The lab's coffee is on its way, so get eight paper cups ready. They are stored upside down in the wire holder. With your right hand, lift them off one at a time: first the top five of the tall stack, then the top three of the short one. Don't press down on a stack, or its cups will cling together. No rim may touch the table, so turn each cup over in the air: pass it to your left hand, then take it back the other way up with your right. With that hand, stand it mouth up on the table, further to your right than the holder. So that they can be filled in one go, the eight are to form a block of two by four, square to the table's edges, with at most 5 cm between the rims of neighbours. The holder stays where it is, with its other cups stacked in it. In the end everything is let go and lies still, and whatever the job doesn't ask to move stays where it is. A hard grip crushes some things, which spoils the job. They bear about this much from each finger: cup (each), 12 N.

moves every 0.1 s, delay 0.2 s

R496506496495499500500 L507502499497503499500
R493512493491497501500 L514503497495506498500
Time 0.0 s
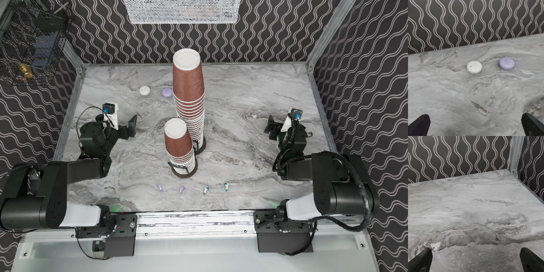C564 R579683354515532594598507481091 L425676356519530594598505479090

R481500489491490501500 L530491501496514497500
R470483488493484502500 L544473505499521495500
R452457483499471503500 L562451513505532492500
R440443479502462504500 L574440515507541489500
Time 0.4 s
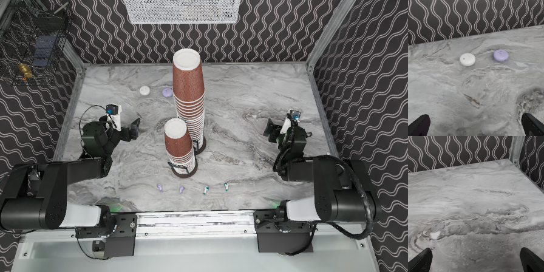C564 R576683351511539591599506485091 L431677356527535590596501470090

R434431473505453505500 L581441515507549487500
R432427468507448505500 L584447513505554486500
R433428464507445505500 L583455510502556487500
R435428461507443505500 L582456508501557486500
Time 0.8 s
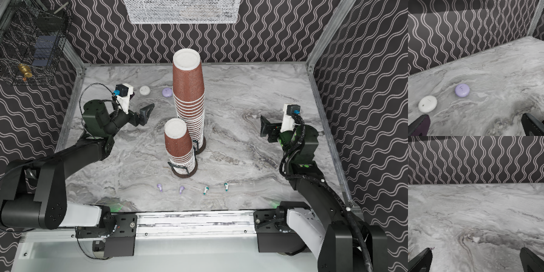C564 R560659345474527593597509524091 L452658365564521574576496435090

R436427462507445505500 L580455508501554487500
R438425461508447505500 L577457509501551489500
R442430470505457504500 L573463510500540492500
R447434478502467503500 L568468512500531494500
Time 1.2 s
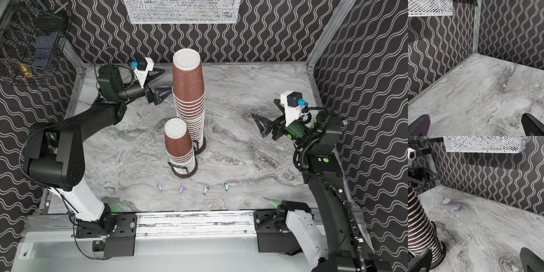C564 R544634337432516572573507568091 L478644375594508532533494406090

R444438483500479501500 L557477511499517497500
R445440488500490500500 L547484513499507499500
R447449491501496500500 L531489507499503500500
R454458498501501500500 L521490504501502500500
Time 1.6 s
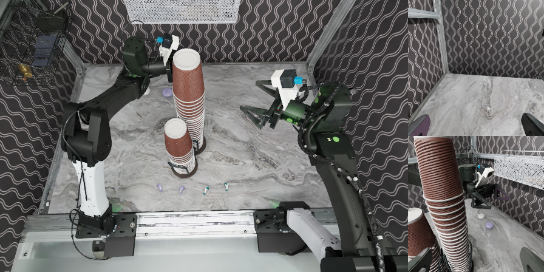C564 R525611332414511549549502587091 L499634380600501508508498400090

R466477502499501500500 L511496502
R474488502499499500500 L506500502
R488495501 L502502503
R495494499 L501502504
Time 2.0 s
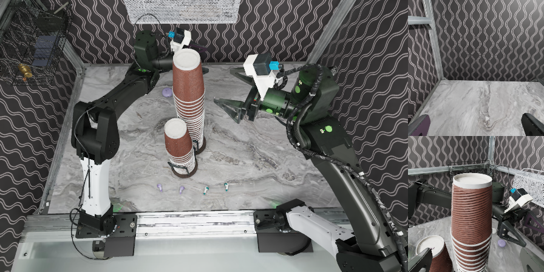C564 R510602330411511545545500589091 L505631380600501505505499400090

R500490498 L501501504
R500490497 L501501503
R500490497
R500491497
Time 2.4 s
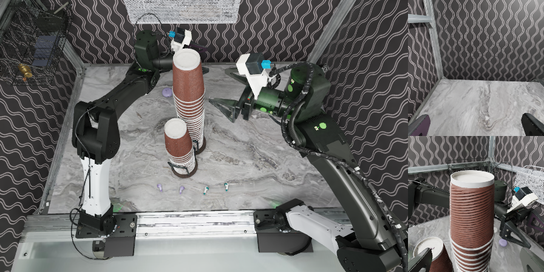C564 R509603331411512545545500589091 L505632381600501505505498400090

R500493497
R500496498
R500499498
hold
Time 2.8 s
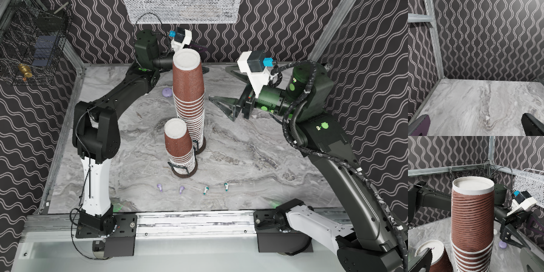C564 R509601330411510545545500589091 L505632381600501506506498400090

hold
R498497504502502501500
R495494510503505502500
R483496515504505502500
R471498521504504502500
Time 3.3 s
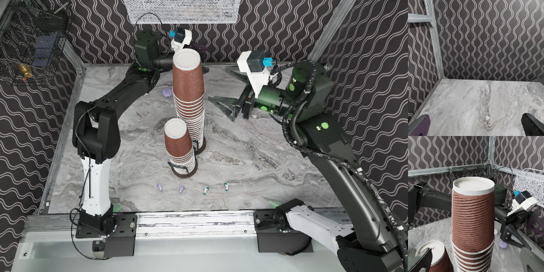C564 R508601330412510546546500589091 L505632381600501506506498400090

R464503525503503502500
R463504526502502501500
R470501521502502501500
R475496517503501502500
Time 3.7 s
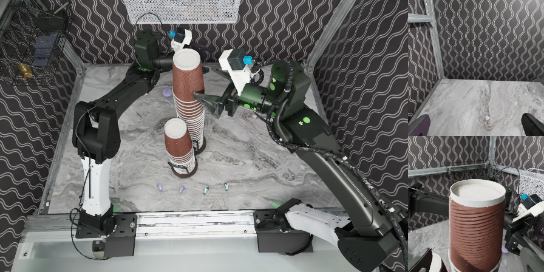C564 R497604335412512545546501589091 L505632381600501506506498400090

R482495511503500502500
R486497507502499502500
R491497505
R495496505
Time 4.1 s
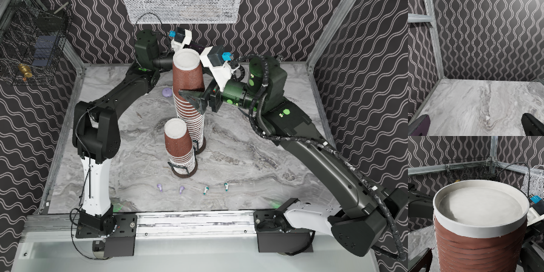C564 R490605337411513545545502589091 L505632381600501506506498400090

R497495505503500502500
R497495505503500502500
R497495505503500501500
R498496505503500501500
R498496504
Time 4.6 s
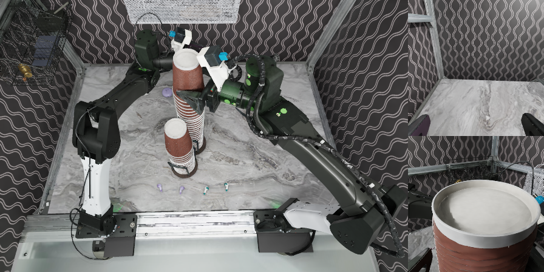C564 R490605338411512544545502589091 L505632381600501506506498400090

R499498502
R500498501
hold
hold
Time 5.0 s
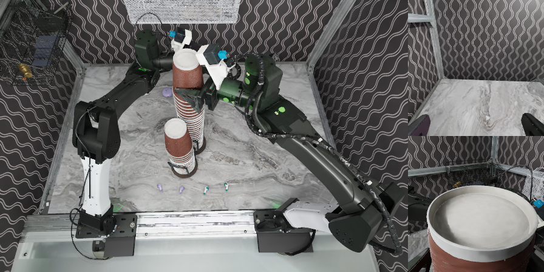C564 R489604338411511544545501589091 L505632381600501506506498400090

hold
hold
R500501500500500500483
R500501500500500500483
R500501500500500500491
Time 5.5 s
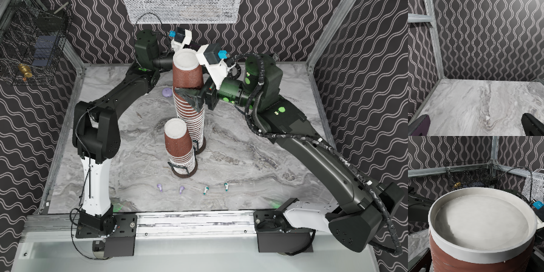C564 R489604338411511544545500589083 L505632381600501506506498400090

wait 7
R501502500497500498500
R501504499495500497500
R501493498493500496500
R502483497492500495500
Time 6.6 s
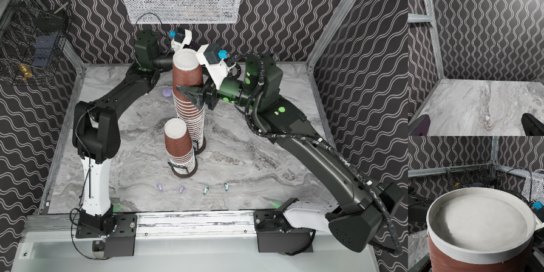C564 R489604339411511544545500589076 L505632381600501506506498400090

R502462497493500496500
R503451496494500496500
R501453493494498496500
R499462490493496496500
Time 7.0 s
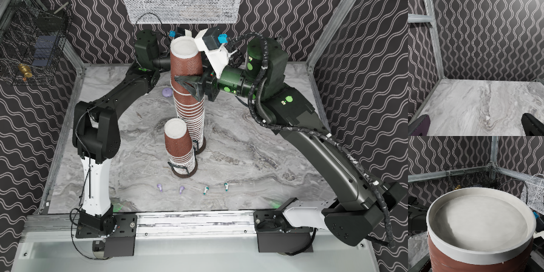C564 R489589339411511544545501589076 L505632381600501506506498400090

R508473495494494496500
R517478501495492497500
R536485518500492498500
R552489533505494500500
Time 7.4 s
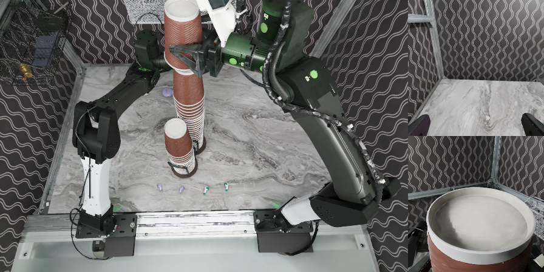C564 R490571339409508541541499591076 L505632381600501506506498400090

R553516541505495500500
R546537542505495499500
R533559538504493499500
R527564533505493499500
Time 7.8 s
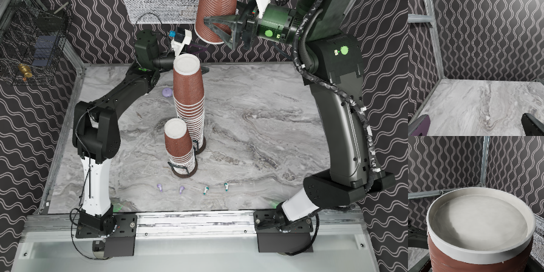C564 R509572355411506544544495590076 L505632381600501506506498400090

R521564525507489500500
R517561520509487500500
R512568522508485500500
R508580526504485499500
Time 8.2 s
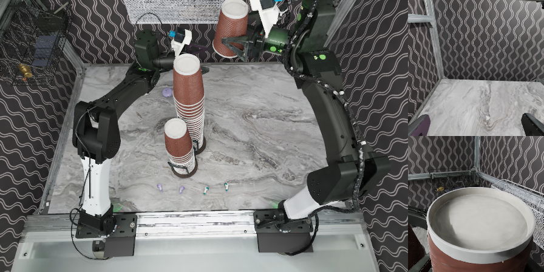C564 R518597368409507540540495592076 L505632381600501506506498400090

R504585527501488499500
R503584525500490499500
R500572520498495500500
R498562518497498500500
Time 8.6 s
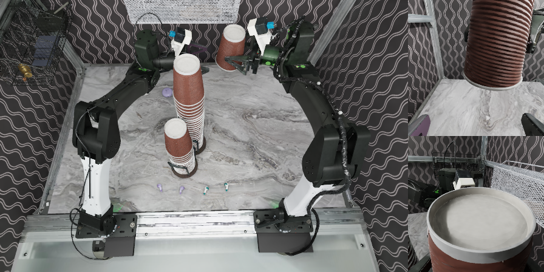C564 R520624378405508530530494595076 L505632381600501506506498400090

R496546509495499500500
R494535503493498500500
R495522498493499500500
R497515497494499500500
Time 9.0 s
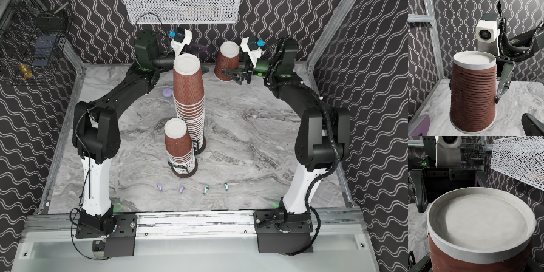C564 R520640384405509529529496596076 L505632381600501506506498400090

R498514496494499500500
R498513497494499500500
R498514496493499500500
R498514496493499500500
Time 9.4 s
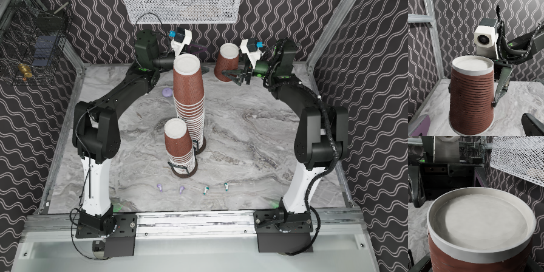C564 R520640384405508529529495596076 L505632381600501506506498400090

R498513497493499500500
R498510497494499500500
R498507498495499500500
R498504498497500501500
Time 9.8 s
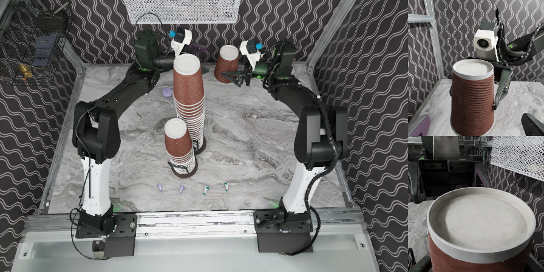C564 R519642384405509529529498596076 L505632381600501506506498400090

R499502499
hold
R500496501
R500495501
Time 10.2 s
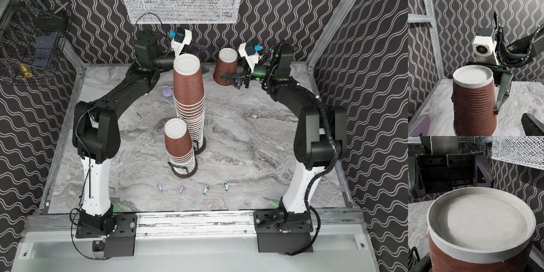C564 R519645383405510528528503596076 L505632381600501506506498400090

R500496501
R500497500
R500498500
hold
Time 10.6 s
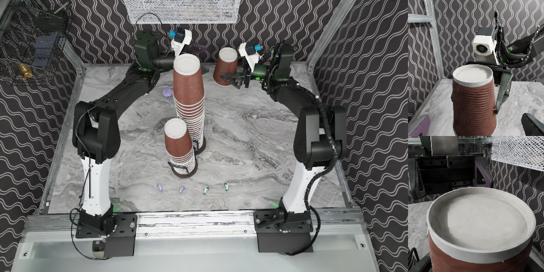C564 R519644383405510528528502596076 L505632381600501506506498400090

hold
hold
hold
L506503504498498501500
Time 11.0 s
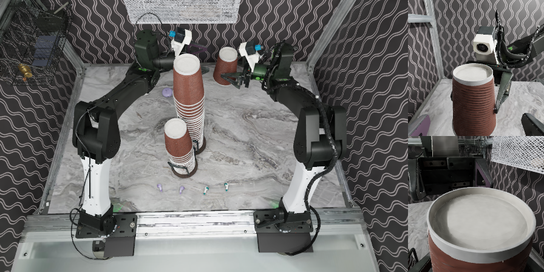C564 R519644383405509528528501596076 L505632381600501506506499400090

L513506508496496503500
L528505510496496504500
L541506508496497505500
L544506504497499503500
L539507502497499503500
L525507502499500502500
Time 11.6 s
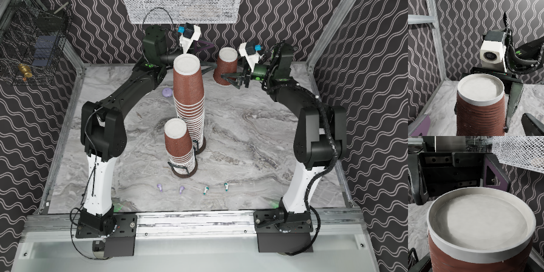C564 R519644383405509528528501596076 L516630383600502507507499400090

L516504501500500501500
L506503502
L502502502
L500502502
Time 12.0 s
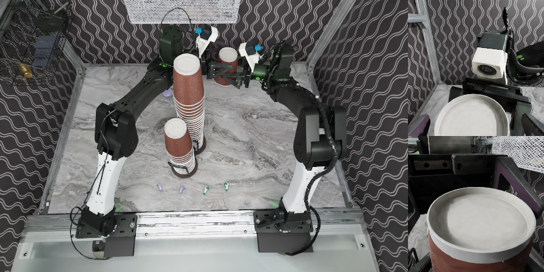C564 R519644383405509528528501596076 L523631382600503505505499400090

L500503502
L500503502
L500503502
L500503502
L500502502
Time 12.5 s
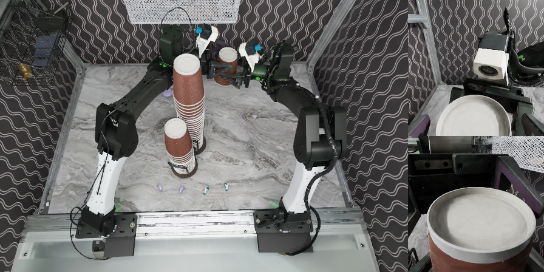C564 R519644383405509528528501596076 L523631383600503505505499400090

L500502501
hold
hold
hold
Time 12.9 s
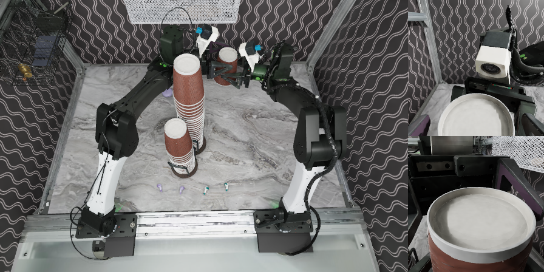C564 R519644383405509528528501596076 L524631383600504506506499400090

hold
L500500500500500500473
L500500499500500500473
L500500500500500500485
hold
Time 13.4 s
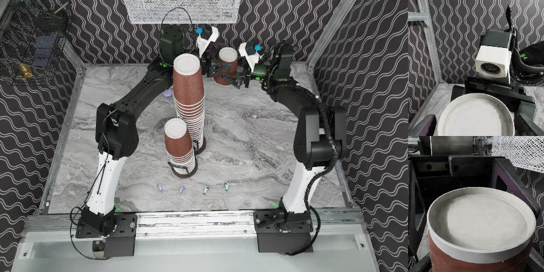C564 R519644383405509528529501596076 L524631383600504506506499400065

hold
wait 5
R500500498499499500514
R500501496499498500514
R507501492499496499509
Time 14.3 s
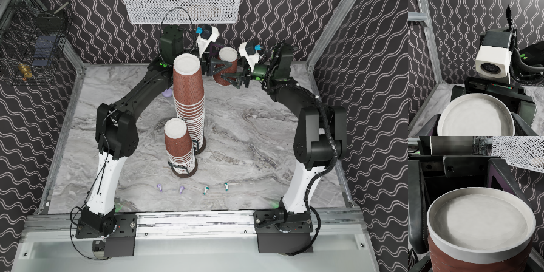C564 R519644383405509528529501596081 L524631383600504506506499400065

R515501488500495499500
R530498484507497497500 L492498498497501499500
R543492483514498495500 L483497496495502498500
R544485488531501488500 L483498497475501498500
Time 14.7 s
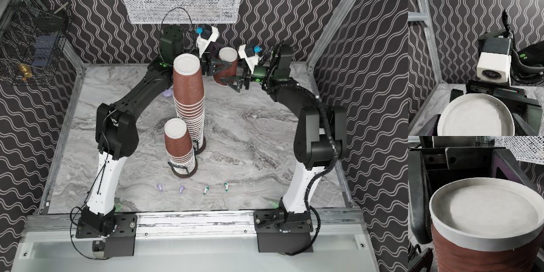C564 R520646381404512526526503596090 L524631383600504506506499400065

R536482493545502481500 L482492498458499497500
R523476495559501475500 L486477498445498495500
R518472498567502471500 L490475495435498495500
R514471498568503470500 L493473493430498494500
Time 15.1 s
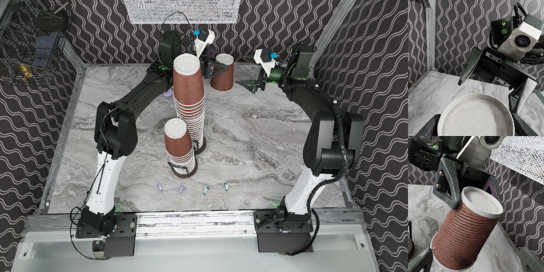C564 R533641379407514534528465590090 L521638384600506506508464407065

R512471498567504470500 L493473493428498494500
R508473499560504474500 L493473493427498494500
R504473500553504477500 L493473493426498494500
R498481498536502485500 L493473493433498494500
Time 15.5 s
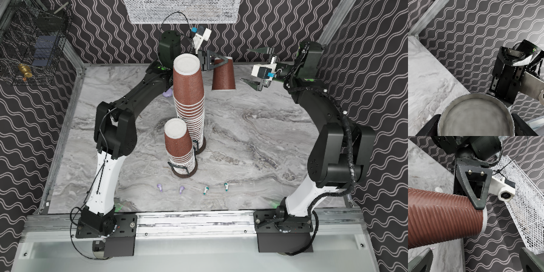C564 R535633377411513544512414550090 L521638384600505506508412453065

R493489496522500491500 L493473493441499494500
R494494497512499496500 L493473494460499495500
R496496499507499498500 L493473494476500496500
R500495501505500499500 L493473494489500497500
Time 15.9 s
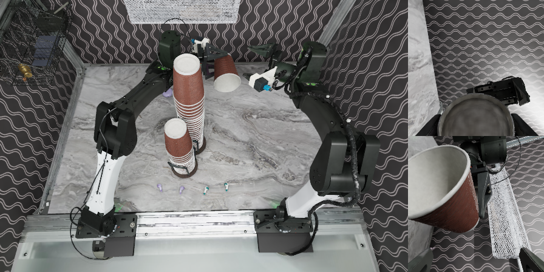C564 R534630375413511548502403526090 L521638384600505507504401513065

R501494501504500499500 L493473494496500497500
R501494501504500499500 L493473494
R501494501504500499500 L493473494502501497500
R501494501503500500500 L493475494503501498500
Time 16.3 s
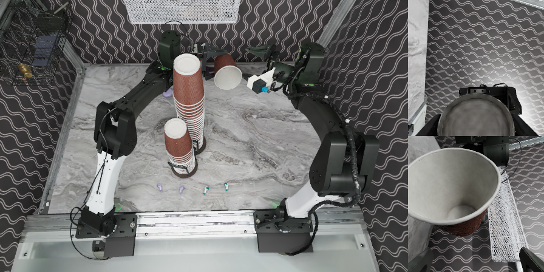C564 R534630375413511548501403524090 L521638384600505507503403525065

R501494501 L494481495504501498500
R501495501 L497491498
R501496501
R501497500 L501507501
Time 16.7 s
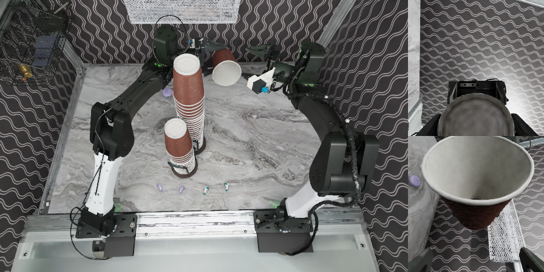C564 R534630376413510548501402522090 L519630382600502506501402522065

R501497500 L501508502
R500498500 L501508502
R500498500 L501507502
R500498500 L501508502
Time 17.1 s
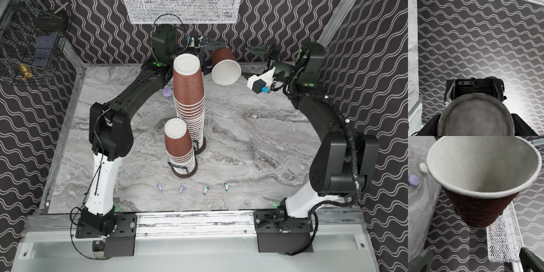C564 R534629376413510548501402521090 L519630382600502506500402521065

L501507502
R500498500 L501507502
L501506502
L501506502
L501506502
L501506502
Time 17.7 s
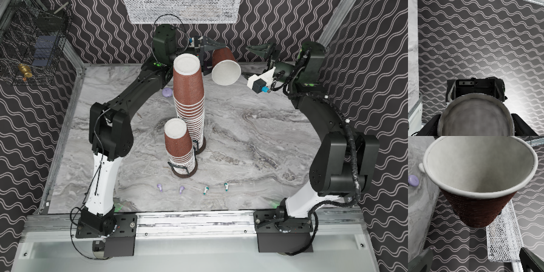C564 R534629376413510548501402521090 L519630382600502506501402521065

L501505501
L501505501
L501504501
L501503501
hold
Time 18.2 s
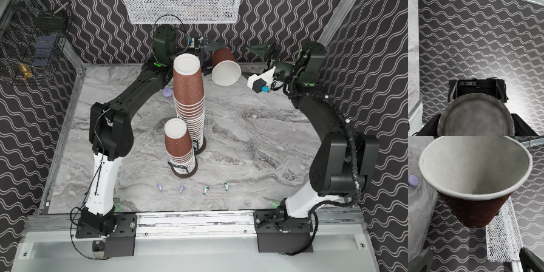C564 R534629376413510548501402521090 L519631382600502506501402522065

hold
hold
R495500502500502500500
R490499503500503500500 L500498499
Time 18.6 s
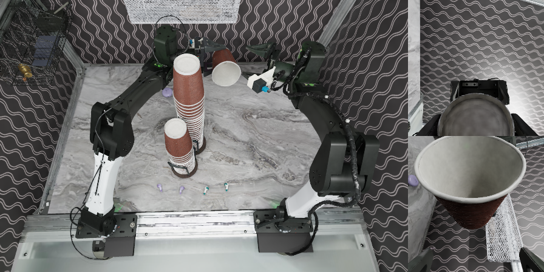C564 R534629376413510548501402522090 L519632382600502506501402522065

R477499503499503500500
R464500501
R462500500499501500500
R467501500
R478502500500501500500 L500498499
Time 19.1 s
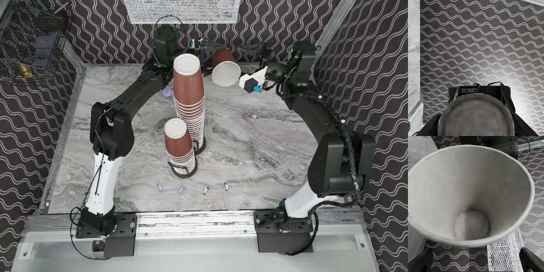C564 R523628375412510546501403523090 L519632382600502506501402522065

R484502499500501500500 L500498499
R491502500 L500497499
R496503501 L500497499
R499502502 L500497499
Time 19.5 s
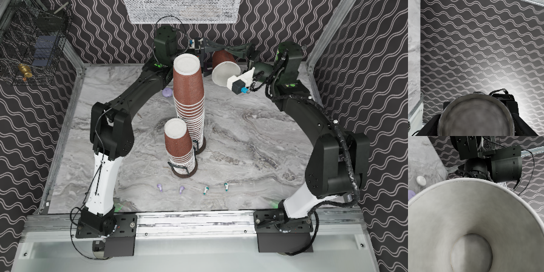C564 R517628373411510545500403523090 L519632382600502506501403522065

R500502502 L500497499
R499503502 L500497499
R499503502 L500497499
R499502501 L500497499
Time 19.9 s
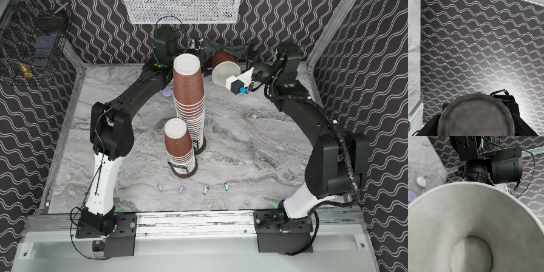C564 R517628374412511545501403523090 L519632383600502506501403522065

R499503500 L500498499
R499503500 L500498499
R500502499 L500498499
R500503499 L500498499
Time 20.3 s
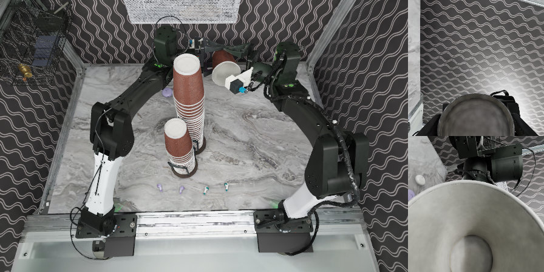C564 R517628374412510547501403523090 L519632383600502506501402522065

R500503499 L500498499
R500502499 L500498499
L500498499
L500498499
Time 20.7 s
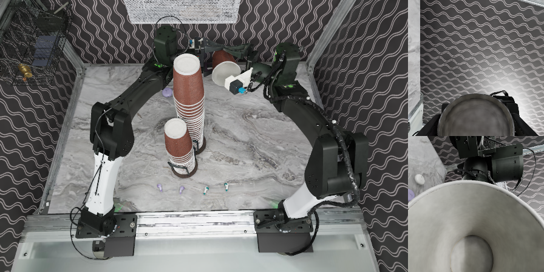C564 R516629374412510547501403522090 L519632383600502506501402522065

hold
R500501499499499500483
R500501499499499500483
R500500500500499500490
R500497500
